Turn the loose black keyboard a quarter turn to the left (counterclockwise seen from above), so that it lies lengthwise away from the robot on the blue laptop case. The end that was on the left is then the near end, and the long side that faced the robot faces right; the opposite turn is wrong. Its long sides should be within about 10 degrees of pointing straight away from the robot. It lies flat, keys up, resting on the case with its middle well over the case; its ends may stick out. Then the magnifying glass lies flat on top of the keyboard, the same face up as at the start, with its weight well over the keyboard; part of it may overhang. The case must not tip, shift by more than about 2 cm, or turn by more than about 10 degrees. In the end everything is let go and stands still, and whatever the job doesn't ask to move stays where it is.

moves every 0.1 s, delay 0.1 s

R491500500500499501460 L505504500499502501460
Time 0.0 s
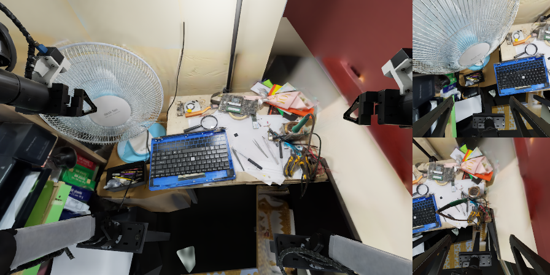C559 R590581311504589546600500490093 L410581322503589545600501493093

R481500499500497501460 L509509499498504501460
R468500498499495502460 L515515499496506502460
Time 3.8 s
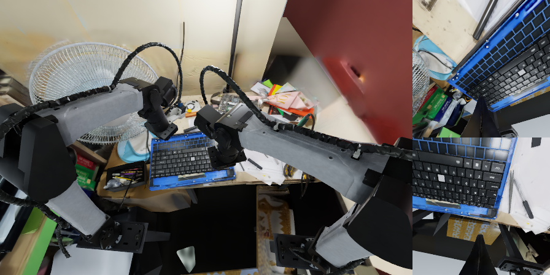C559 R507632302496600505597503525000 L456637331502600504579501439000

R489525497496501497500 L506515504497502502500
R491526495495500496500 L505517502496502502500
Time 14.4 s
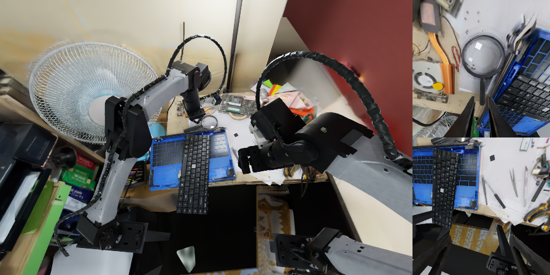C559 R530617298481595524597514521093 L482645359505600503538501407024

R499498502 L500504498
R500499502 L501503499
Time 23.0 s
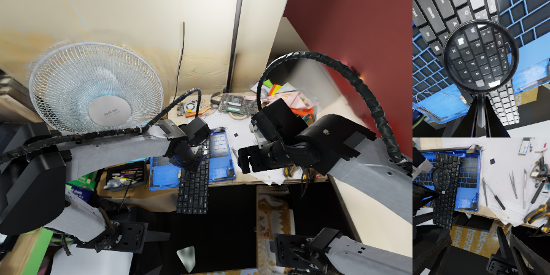C559 R530617299480595526597514521093 L479648307509599508592495461013

L500514500
L499514500
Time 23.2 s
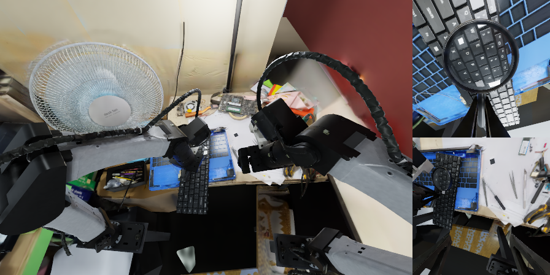C559 R530617299480595526597514521093 L479649307509599508592495461013

L499515500
L499516500
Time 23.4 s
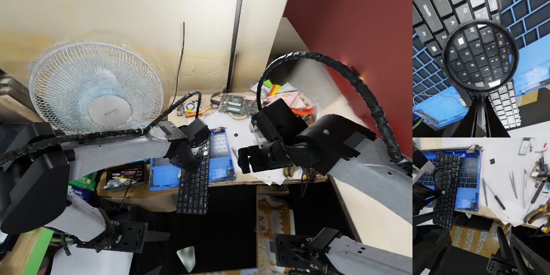C559 R530617299480595526597514521093 L479650307509599508592495461013

L500515499
L499516499
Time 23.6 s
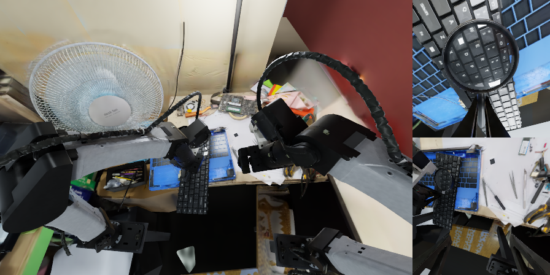C559 R530617299480595526597514521093 L479651307509599508592495461013

L499516499
L499514500
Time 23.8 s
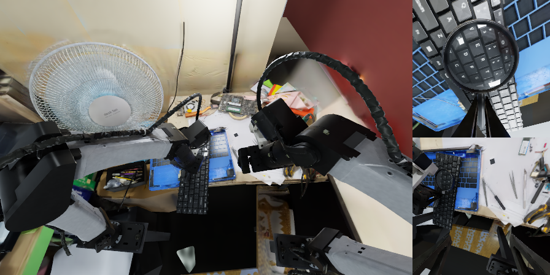C559 R530617299480595526597514521093 L479652307509599508592495461013

L499512499
L499509500
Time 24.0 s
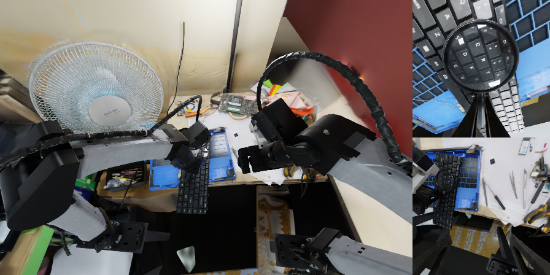C559 R530617299480595526597514521093 L479653307509599508592495461013

L499508499
L499509499
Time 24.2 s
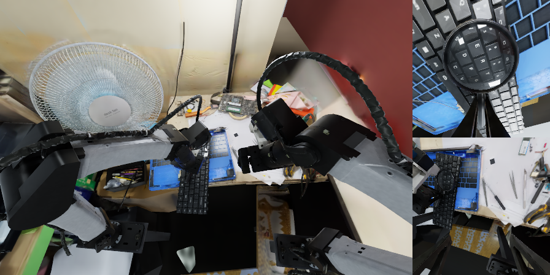C559 R530617299480595526597514521093 L479653307509599508592495461013

L499509499
L500500500500500500490
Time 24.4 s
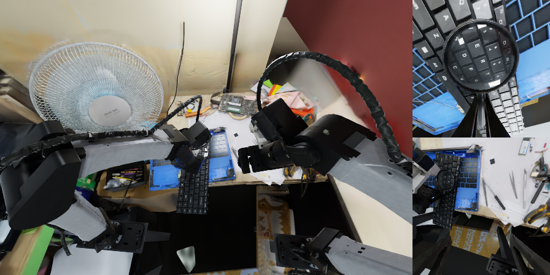C559 R530617299480595526597514521093 L479653307509599508592495461013

hold
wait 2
L500500500500500500526
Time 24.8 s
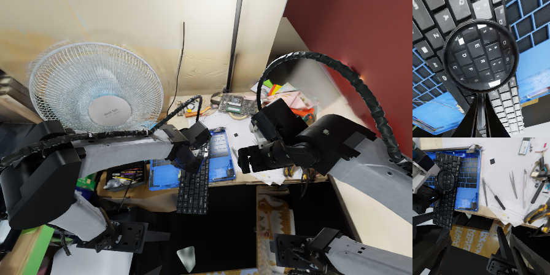C559 R530617299480595526597514521093 L479653307509599508592495461013

L500500500500500500526
L500500500500500500521
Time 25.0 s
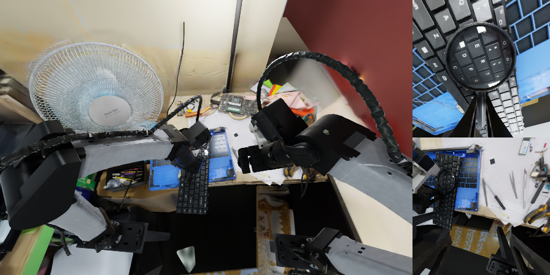C559 R530617299480595526597514521093 L479653307509599508592495461026

hold
hold
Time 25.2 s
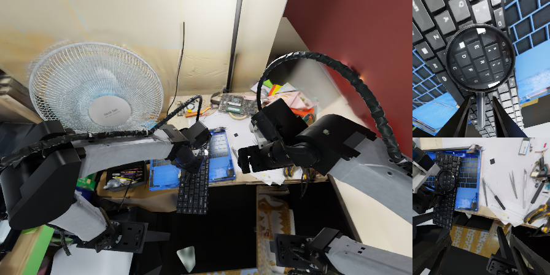C559 R530617299480595526597514521093 L479653307509599508592495461037

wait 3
L498494499
L498488498
L496476497
L495464497
